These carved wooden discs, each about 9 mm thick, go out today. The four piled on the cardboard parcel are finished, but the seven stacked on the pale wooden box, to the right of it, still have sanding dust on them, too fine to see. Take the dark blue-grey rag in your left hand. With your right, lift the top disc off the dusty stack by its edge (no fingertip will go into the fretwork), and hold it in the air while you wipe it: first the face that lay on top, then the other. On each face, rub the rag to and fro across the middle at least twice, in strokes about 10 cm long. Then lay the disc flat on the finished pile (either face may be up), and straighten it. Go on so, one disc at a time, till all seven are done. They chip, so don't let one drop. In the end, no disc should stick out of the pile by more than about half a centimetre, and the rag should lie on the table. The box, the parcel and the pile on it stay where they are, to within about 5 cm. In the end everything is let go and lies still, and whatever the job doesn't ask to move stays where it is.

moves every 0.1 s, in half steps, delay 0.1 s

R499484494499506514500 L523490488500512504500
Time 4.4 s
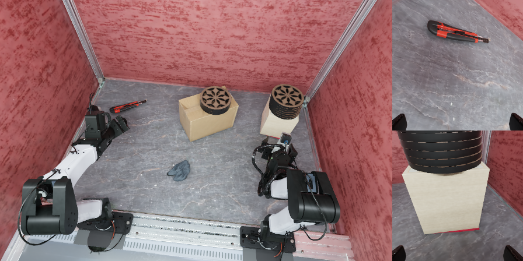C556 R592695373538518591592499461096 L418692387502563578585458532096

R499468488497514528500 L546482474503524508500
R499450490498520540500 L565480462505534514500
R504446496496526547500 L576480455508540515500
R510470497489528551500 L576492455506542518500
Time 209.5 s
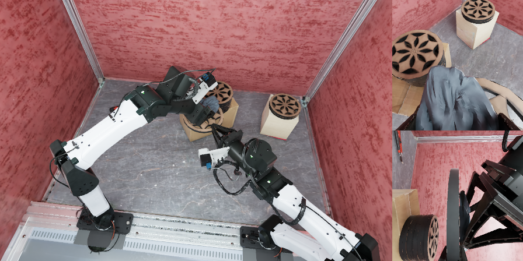C556 R516643355439501580499400500009 L508640369564562545558500419074

R515498509500508502492 L405536435488502517490
R509500505498506502492 L416512440488504517490
R504502502 L427488447486504517490
R500508498 L435470452486504517490
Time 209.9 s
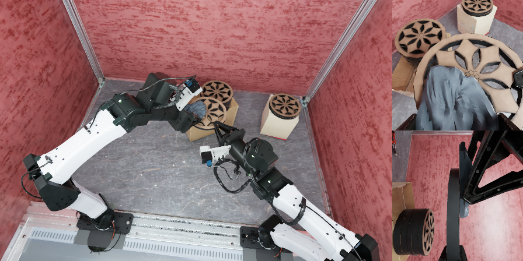C556 R518641356444497583500400497009 L498637363563563546558500419074

R502518520494502499492 L431460448487504515490
R506532546490504497492 L428456445487504513490
R508548567485508493492 L428456443489504513490
R499558552483502490492 L443470451491504511490
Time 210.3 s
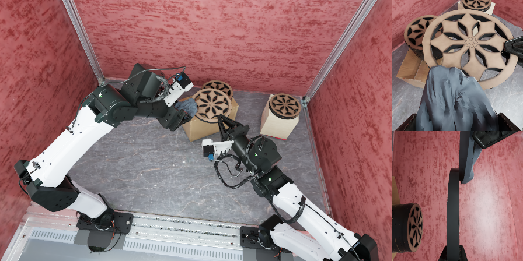C556 R523635362450489586505401491009 L490628358561566544559500419074

R493570553481500488492 L462486463493504507490
R496574561481502488492 L477504474493504507490
R498576566479502488492 L482502482496504504490
R501584572479504488492 L486496483
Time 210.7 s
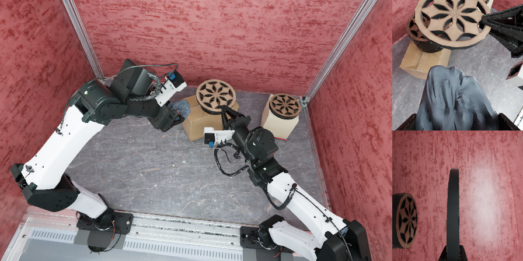C556 R525637372457489589505401490009 L486627355559569542558499419074

R501584572479504490492 L489494485
R498580566479502490492 L489492487
R499590568479504490492 L491490491
R500592562479504492492 L493488493
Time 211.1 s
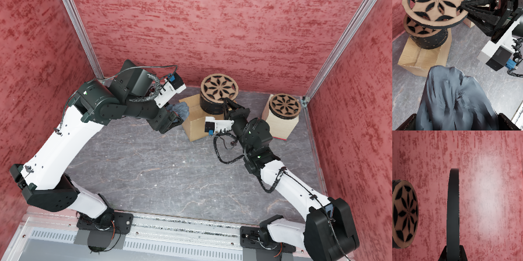C556 R528640383463490592504401491009 L485627354559570540557499418074

R500596560479504492492 L498490496
R496588543479502492492 L500494500
R495586531479500492492
R492586521479496492492
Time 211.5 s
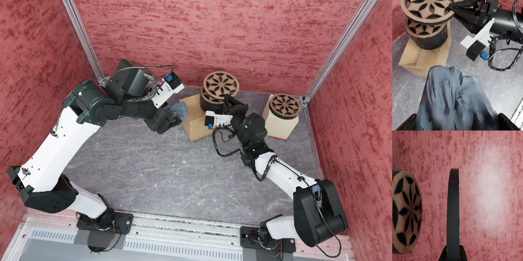C556 R530645390467490594504401490009 L485626353559569541557500418074

R492592521479496492492
R492598519477496490492
R487600515475494490492
R487600513473494491492
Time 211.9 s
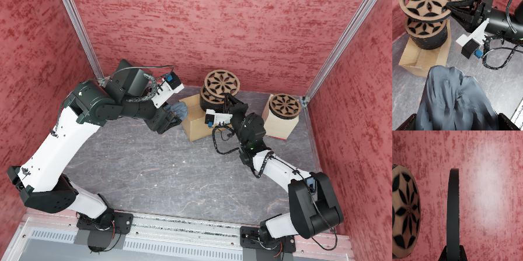C556 R531646393469487594504401488009 L485626353559569541557500418074

R489604511473494489492
R489606511471494489492
R489608511471494489492
R487606507471494489492
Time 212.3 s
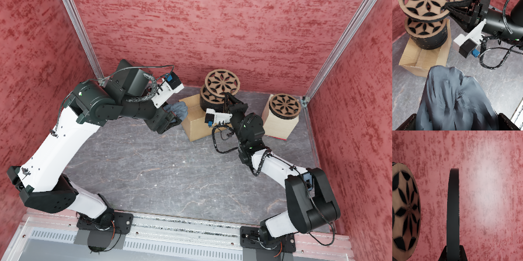C556 R531648394470486594505401486009 L485626353559569541557500418074

R486604505471492489492
R486600501469492489492
R486600501469492489492
R484602502469492489492
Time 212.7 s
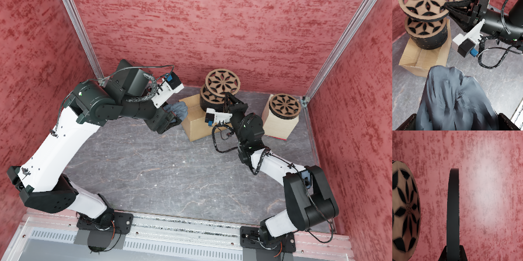C556 R532648395470485594505401486009 L485626353559569541557500418074

R484602502469492487492
R486598499469492489492
R488578499473494491492
R492554499479496492492
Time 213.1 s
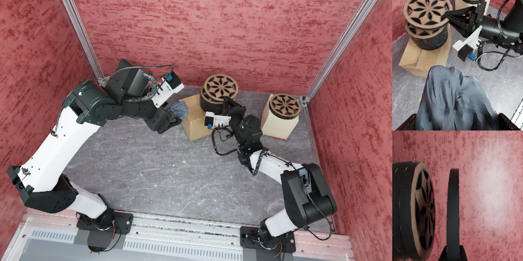C556 R531656395468493595502400493009 L485626353560569541557500418074

R494534499485498495492
R496524498492498497492
R498514498
R500506500
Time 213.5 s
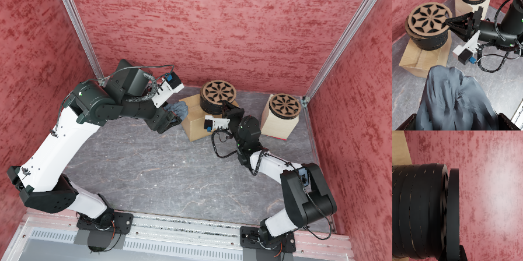C556 R530660395467499594500400499009 L485626353560569541557500418074

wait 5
R500496500
R500496500
R500496500
R500496500
R500496500
R500496500
R500496500
hold
R500498500
R500498500500500500540
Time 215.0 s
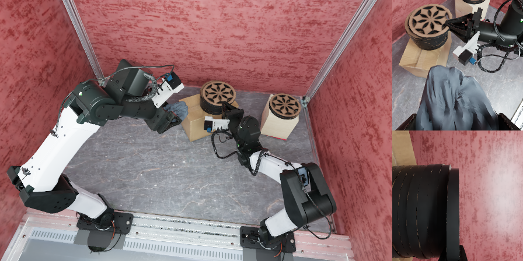C556 R530661395467500594500400500009 L485626353560569541557500418074

R500500500500500500540
R500502500500500500531
R500506500
R505510487496500498500
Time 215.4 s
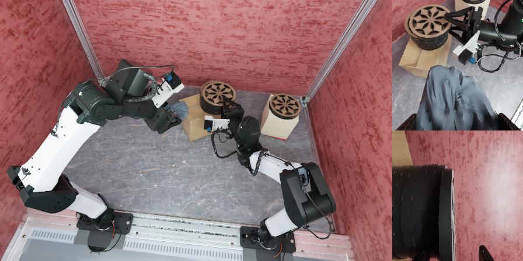C556 R530660395467498594501400498050 L485626353560569541557500418074

R510516475494500497500
R516516460490500497500
R519506452490500497500
R519498450487500495500
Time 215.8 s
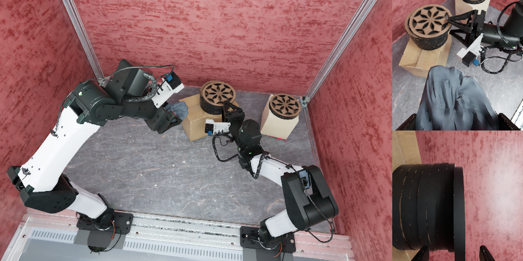C556 R532662391467500594500400500050 L485626353560569541557500418074

R518502454485500495500
R513514467483500494500
R505522489483500494460
R501526506483500494460
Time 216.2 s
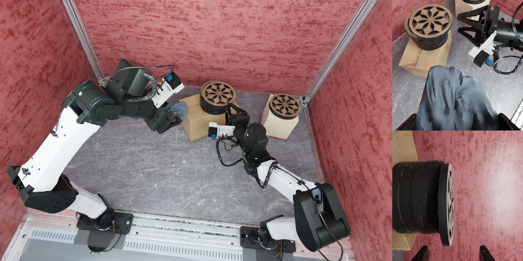C556 R534658385467502594499400502032 L485626353560569541557500418074

R497522512487500495477
R497512514492500497500
R496504517494500499500
R496498518
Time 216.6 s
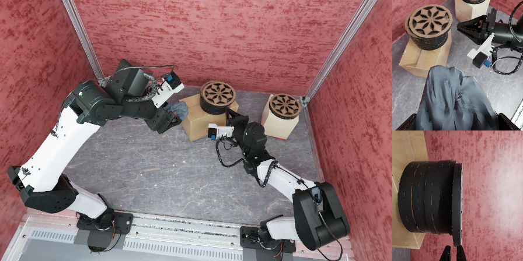C556 R533662386467506594498400506008 L485626353560569541557500418074

R494496523
R496496520
R497498514
R499496510
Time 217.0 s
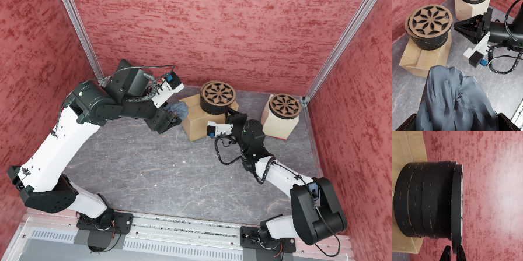C556 R532661389467506594498400506008 L485626353560569541557500418074

R501496508
R501498508
R501498506
R501498506
R501498506
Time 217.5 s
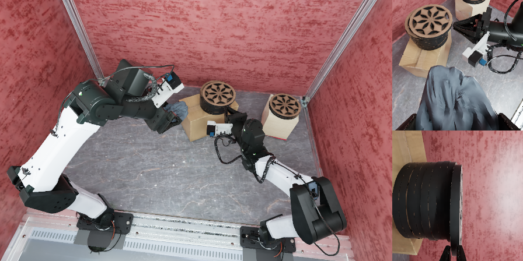C556 R532661389467507594498400506008 L485626353560569541557500418074

hold
R500506502
R500506500
hold
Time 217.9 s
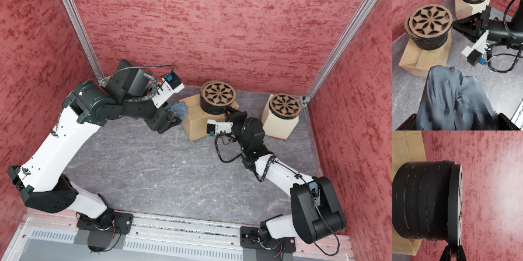C556 R532661390467508594497400508008 L485626353560569541557500418074

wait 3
R499494506
R495490513
R492490519
R492492521
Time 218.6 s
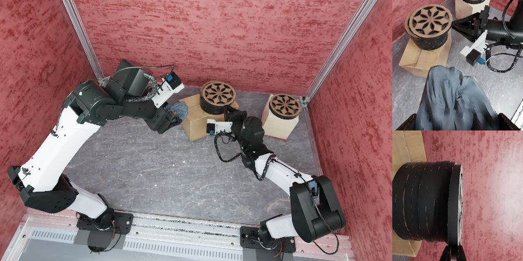C556 R532660391467508594498400507008 L485626353560569541557500418074

R492498521
R492500521
R492500521
R492498521
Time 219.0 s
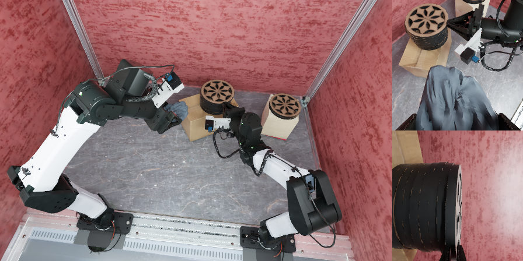C556 R531660395467508594497400508008 L485626353560569541557500418074

R495496513
R497494506
R501500490
R506506479
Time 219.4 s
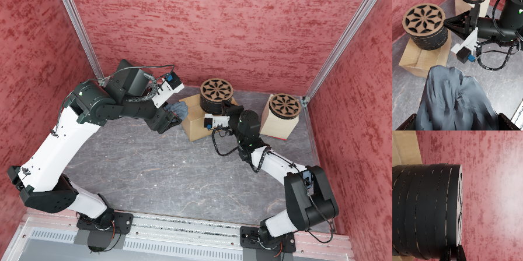C556 R530661396467509594497400508008 L485626353560569541557500418074

R511500467
R516496454
R540488458492506499540
R563484466482514500540
R582498480472518499540
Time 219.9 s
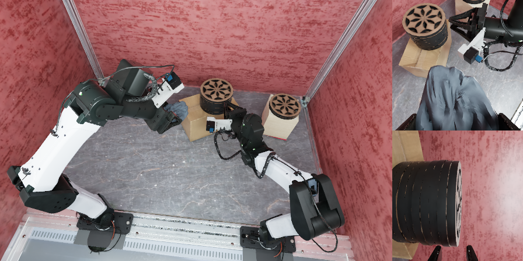C556 R535658391469510595498400510047 L485626353560569541557500418074

R586514492466520497540
R584524500462518498540
R580530498460518498522
R580532496460516498507
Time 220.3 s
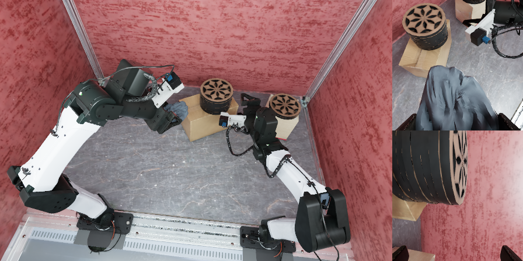C556 R550659392481525595499403525095 L485626353560569541557500418074

R576530495462516500500
R576532497462516500500
R574540499460516500500
R574548501458516500500
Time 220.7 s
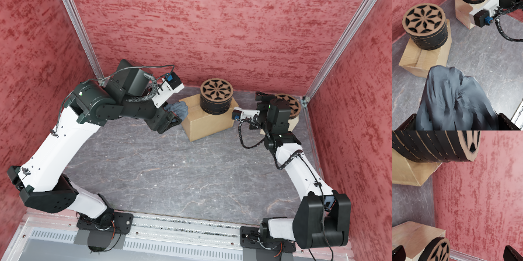C556 R564660394492539592503408540096 L485626353560569541557500418074

R576550499456516500500
R574548499458514500500
R574548497458514498500
R572548495458514498500
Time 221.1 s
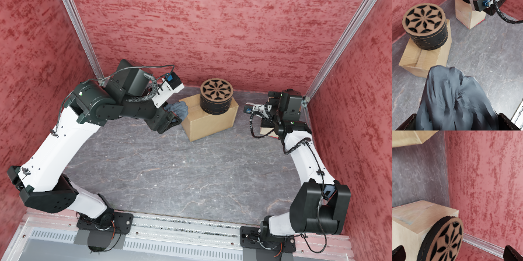C556 R578664396501555584509417554096 L485626353560569541557500418074

R572550495458514498500
R572552495458514498500
R571552491457514496500
R549544485465508495500
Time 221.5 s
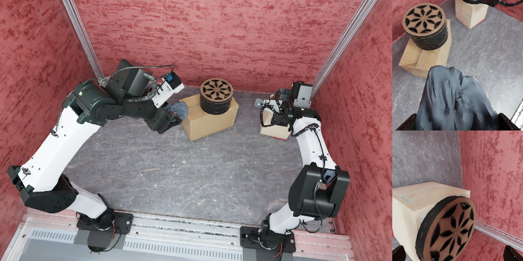C556 R591668399508568573516427566096 L485626353560569541557500418074

R540546482467508495500
R534546483469506495500
R537544488471508495500
R533540487474506497500
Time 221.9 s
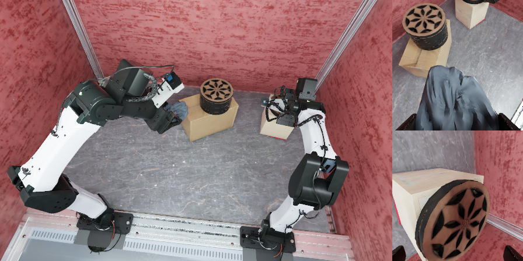C556 R597672400512575565519434573096 L485626353560569541557500418074

R518540482482502496500
R508536483489500495500
R502536484493498495500
R501540486495498494500
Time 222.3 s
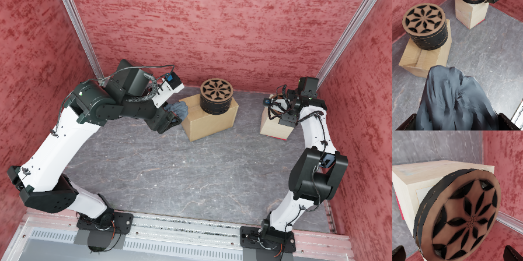C556 R599677400513578561521438575096 L485626353560569541557500418074

R501532490499498494500
R501522492503498492500
R501516494503498492500
R501506492503498492500
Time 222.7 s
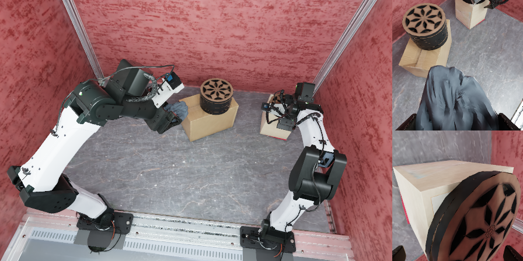C556 R599683399513579560521439576096 L485626353560569541557500418074

R501496494503498494500
R499494492503498494500
R499494488501498494500
R499496486499498494500
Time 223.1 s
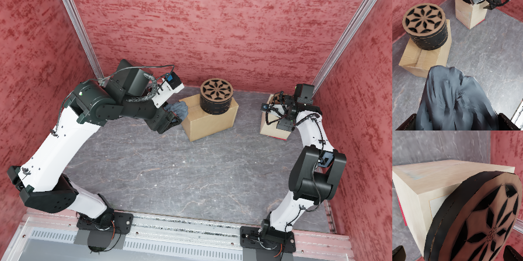C556 R600683400514577562521437575096 L485626353560569541557500418074

R499496486499498494500
R499494490
R497498494
hold
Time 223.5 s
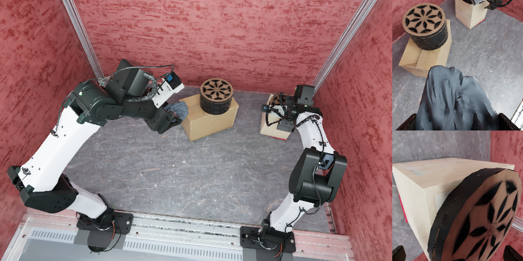C556 R600681398516577562519436574096 L485626353560569541557500418074

R500504498
hold
hold
hold
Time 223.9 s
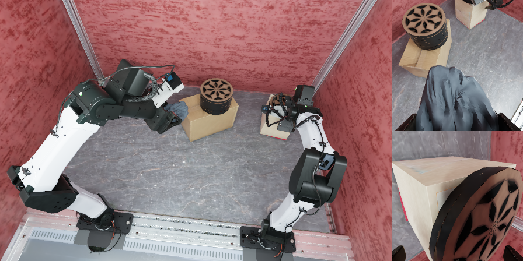C556 R600682398516577562519436575096 L485626353560569541557500418074

R495524492496500502500
R495548486490500503500
R492554479486500505500
R494546478486500505500
R491528469490500503500
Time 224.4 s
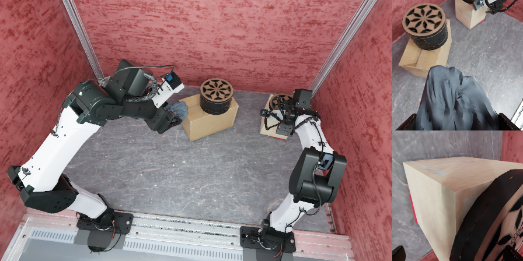C556 R599687396515579559519439577096 L485626353560569541557500418074

R485528449490500503500
R481528431488500503500
R481528425486500505500
R488506455494500503500
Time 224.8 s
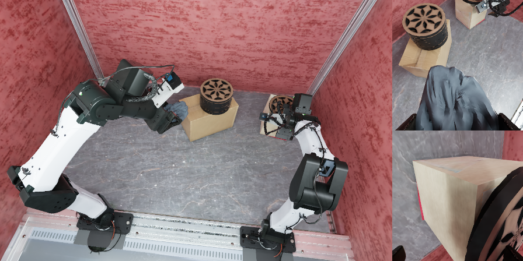C556 R598687389515579560519438576096 L485626353560569541557500418074

R494486482502500500500
R498476498510500499500
R500472500518500496500
R500470502526500496500
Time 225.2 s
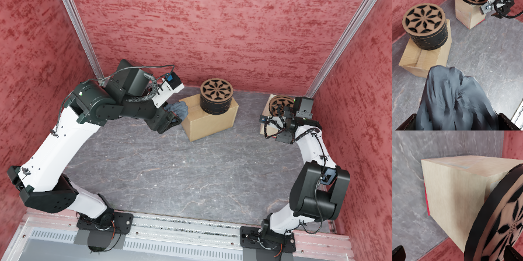C556 R597684387516576563518435574096 L485626353560569541557500418074

R501466506529500493500
R503460514539500490500
R504454520547500489500
R504458522555500487493
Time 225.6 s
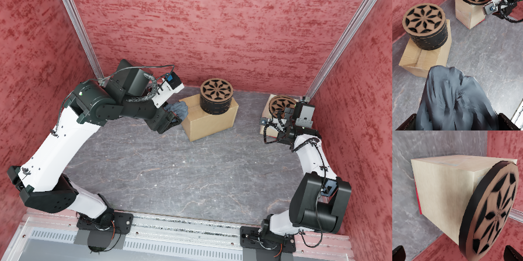C556 R597681385519566573516425564096 L485626353560569541557500418074

R506454525561500486493
R507456527565500484488
R507452529567500484492
R507450531571500483488
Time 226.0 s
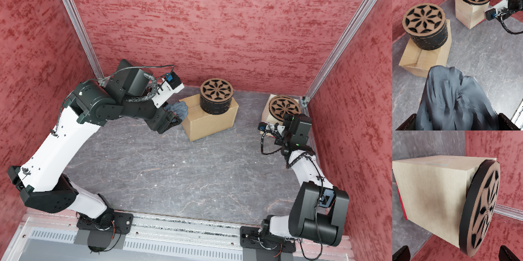C556 R597682385522547586511411545083 L485626353560569541557500418074

R507446529573500483492
R507452529575500483488
R504458526573500483491
R504458524559498486483
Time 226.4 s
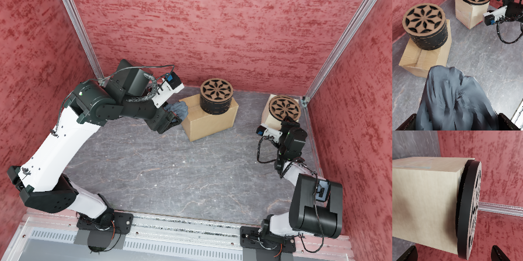C556 R597684387524522595505402521068 L485626353560569541557500418074

R504448522545498490487
R504444520535498493493
R502464516525498494500
R500490516516498496500
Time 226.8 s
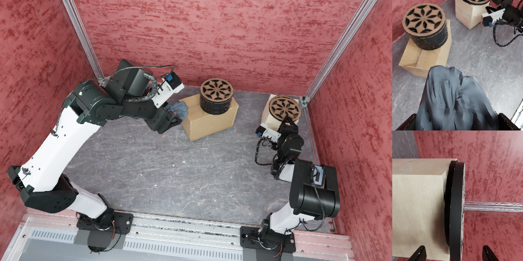C556 R598681389525505597501400505055 L485626353560569541557500418074

R500500516510498499500
R499496512508498499500
R501492510508498499500
R499490510508498499500
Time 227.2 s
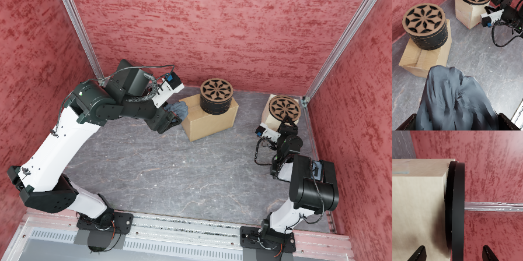C556 R598682390525504597500400504055 L485626353560569541557500418074

R499492510506498499500
R499494510
R499496510
R499494510
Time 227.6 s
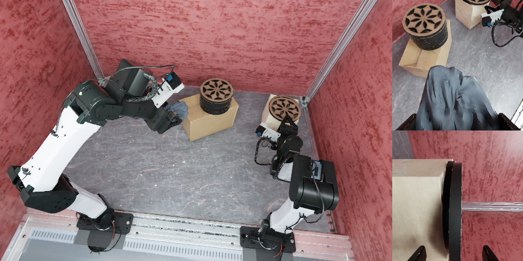C556 R598682390525503597500400503055 L485626353560569541557500418074

R501490508
R501486506
R500490504
hold
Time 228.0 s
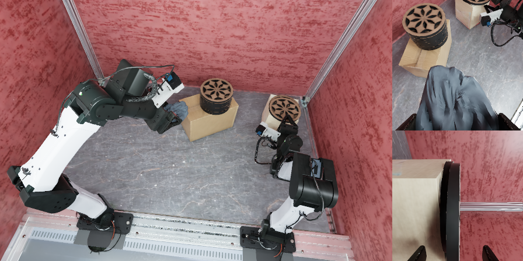C556 R598680391525501597500400501055 L485626353560569541557500418074

hold
hold
hold
R500502500500500502460
R500502500500500502460
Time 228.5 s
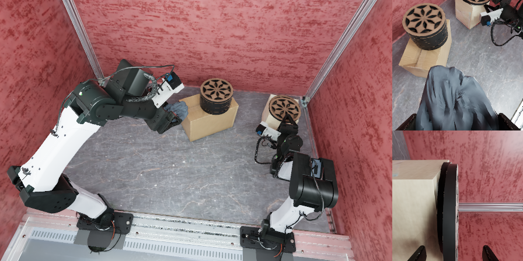C556 R598680391524501597500400501037 L485626353560569541557500418074

R500502500500500502464
R500502500500500502485
R500502500500500500492
R500500500500500500492
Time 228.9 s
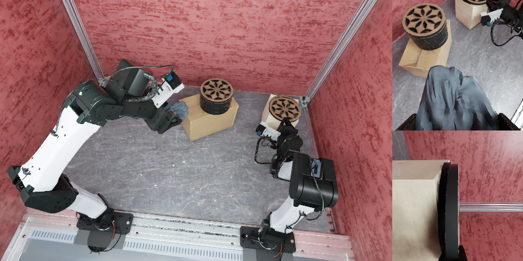C556 R598681391524501597500400501009 L485626353560569541557500418074

R500500500500500500492
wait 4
R483478492 L500492498
R464454483 L498486498
R458440478 L498482496
R447436469500496500492 L495484494
R448454463496492500492 L493492495
R455482466492492501492 L495496494
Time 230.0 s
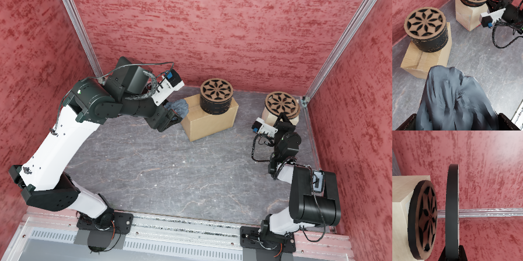C556 R588668389518496598499400496009 L485624353560568541557500418074

R450492465490486501492 L496498496
R444496463488484501492 L498496496
R434490460490478501492 L498496496
R428482459492476501492 L498496498
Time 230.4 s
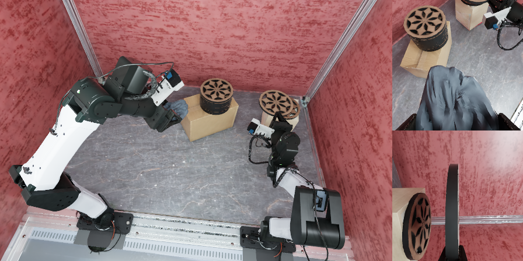C556 R580662384511497599500400497009 L485624353560569541557500418074

R426486459492474501492
R426494459490474501492
R426496459490474501492
R426496459490474499492
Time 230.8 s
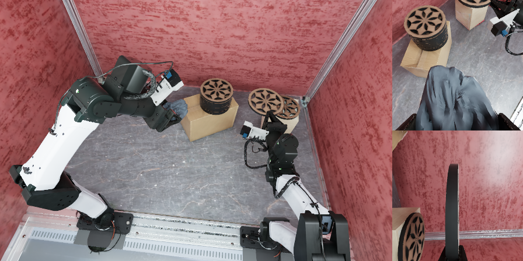C556 R568656379497496600500400496009 L485624353559569541557500418074

R426494461492476499492
R426492461492476499492
R428486463494476499492
R430478463496476498492
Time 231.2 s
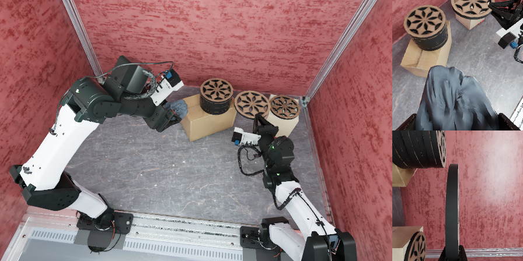C556 R555654373482499598501400499009 L485624353559569541557500418074

R430468463498476498492
R428462463500476500492
R428462461502476500492
R430464463500476500492
